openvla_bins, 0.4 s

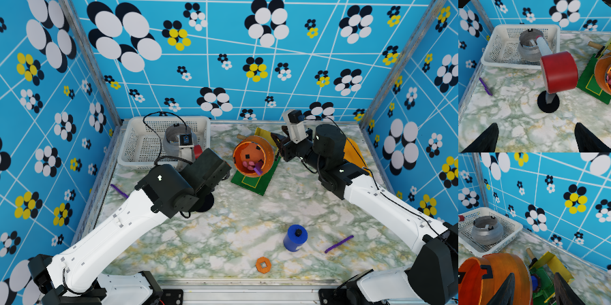R 154 -62 789, -54 -50 68, 82 -50 29, 43. L -113 57 682, -20 -17 97, 98 -6 19, 83. Camera 876, 2 -62 -78

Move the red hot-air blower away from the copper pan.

172 138 178 118 119 94 112 144 120 142 136 119 122 231
